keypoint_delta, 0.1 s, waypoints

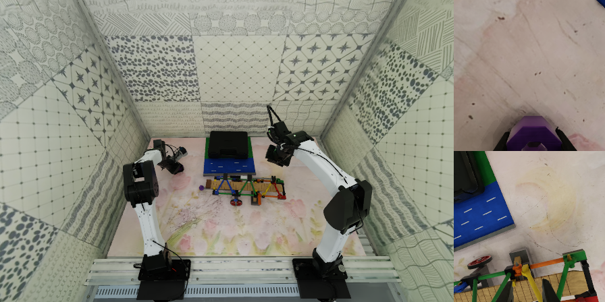R 211 674 503, -5 93 36, 92 18 -34, 25. L -281 861 593, 35 88 32, 73 -3 -69, 38. Camera 877, -1 77 64, 100 1 0

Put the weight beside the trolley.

R500499500495500501503502498 L505462497471499531526496478
